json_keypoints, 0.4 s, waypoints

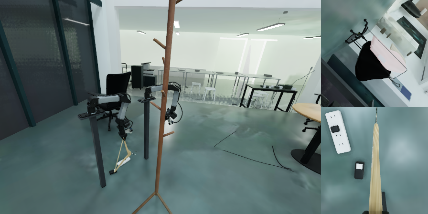R 12 -23 485, 2 17 -98, 99 -14 0, 12. L 270 298 703, 24 -92 -32, 71 -6 70, 59. Camera 1148 -680 1417, -63 67 -38, 71 70 5
{"right": {"points": [9.2, -44.1, 603.5, -4.2, -21.1, 485.4, 27.3, -25.5, 485.2]}, "left": {"points": [240.8, 408.0, 741.9, 298.3, 296.0, 731.2, 241.7, 300.4, 675.7]}}

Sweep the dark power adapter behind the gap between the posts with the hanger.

{"right": {"points": [64.1, -27.1, 640.7, 45.2, 8.0, 527.1, 63.5, 0.9, 523.6]}, "left": {"points": [240.6, 408.2, 740.8, 298.6, 296.1, 731.2, 241.1, 300.0, 675.3]}}
